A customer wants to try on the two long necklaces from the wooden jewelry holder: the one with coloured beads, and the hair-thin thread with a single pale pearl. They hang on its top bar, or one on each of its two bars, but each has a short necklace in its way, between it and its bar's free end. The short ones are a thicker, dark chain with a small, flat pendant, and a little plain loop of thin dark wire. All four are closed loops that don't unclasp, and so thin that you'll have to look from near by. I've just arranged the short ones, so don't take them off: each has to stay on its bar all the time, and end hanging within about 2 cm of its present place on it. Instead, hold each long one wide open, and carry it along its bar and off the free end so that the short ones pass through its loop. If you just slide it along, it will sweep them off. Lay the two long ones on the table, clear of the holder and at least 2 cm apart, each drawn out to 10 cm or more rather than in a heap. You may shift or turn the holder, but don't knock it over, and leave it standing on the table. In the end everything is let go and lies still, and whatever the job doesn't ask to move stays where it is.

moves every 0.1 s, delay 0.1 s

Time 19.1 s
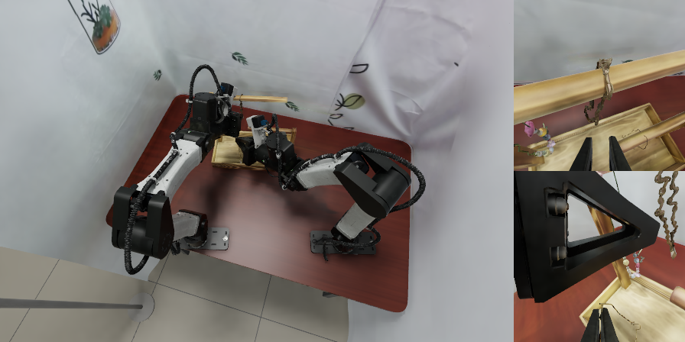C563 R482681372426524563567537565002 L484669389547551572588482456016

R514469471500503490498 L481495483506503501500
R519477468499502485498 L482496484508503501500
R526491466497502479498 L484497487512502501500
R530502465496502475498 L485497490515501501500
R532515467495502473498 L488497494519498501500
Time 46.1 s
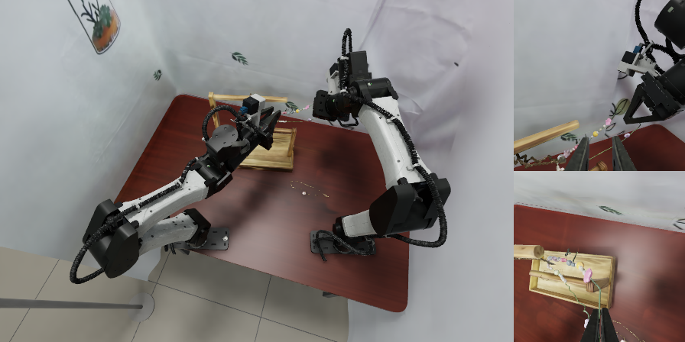C563 R543660379471583547595532501003 L510640368565493576575489435020

R523535496496499489498 L477526495493500506500
R525536499498499490498 L476528495493500507500
R523534499498500491498 L477528496493499506500
R525535501499500492498 L476526495493499506500
R526534504500500493498 L476528496493499507500
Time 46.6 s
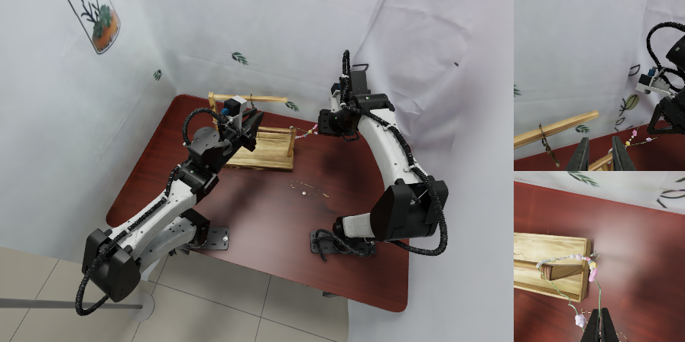C563 R550673374478589541597524502003 L501640368563495577577489437020

R525531504500501494498 L477528498492499507500
R528532504499501493498 L477528497492499508500
R531532504500501493498 L478529496492499508500
R531532503499501493498 L480526496493498508500
R533534501498501493498 L480524495494498508500
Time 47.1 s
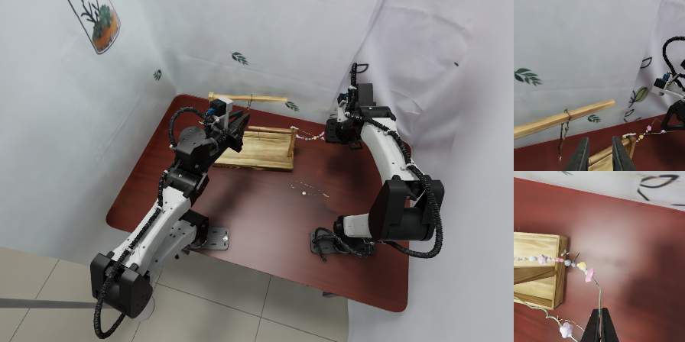C563 R559684374483590541598518500003 L490643368560500580580489440020

R534535501498500492498 L479524496493498509500
R532534500497500492498 L479522497494498508500
R534538499496500492498 L479520497494498508500
R535541499495500492498 L480516495495498508500
R533541499495500493498 L481513495496498508500
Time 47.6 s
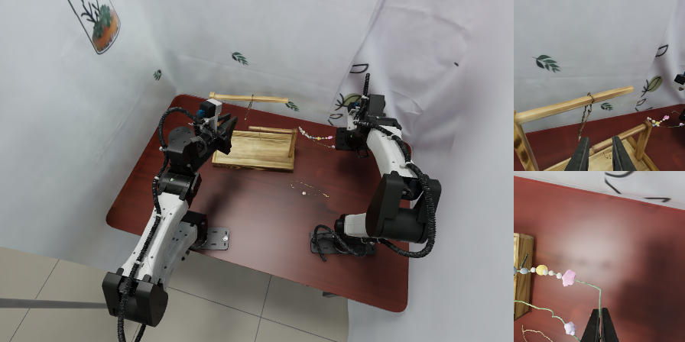C563 R569691373489590542599513498003 L483647369556507582583491444020

R534542498494500493498 L481509495497498507500
R536541498495499493498 L481508495497499507500
R530535498495500494498 L485508495497499506500
R529535496495499495498 L488508494497500506500
R526532496495499495498 L492508494497501505500
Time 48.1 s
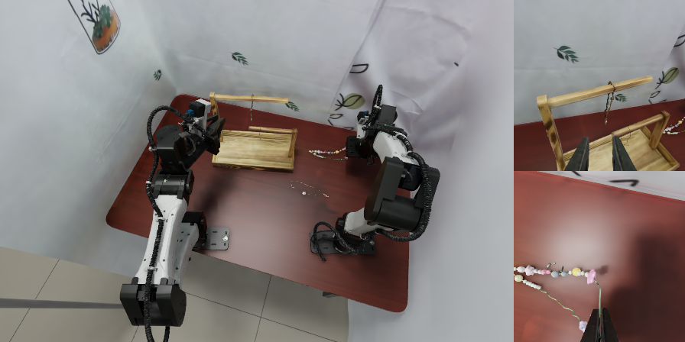C563 R582702372496592540600506496003 L474649370551514585586494449020

R525532495495499496498 L490507494498500505500
R522530494494499497498 L492507495498500504500
R518527494494499498498 L494507495498500504500
R516525494495500498498 L495506495498500503500
R513525494494500499498 L496505496499500503500
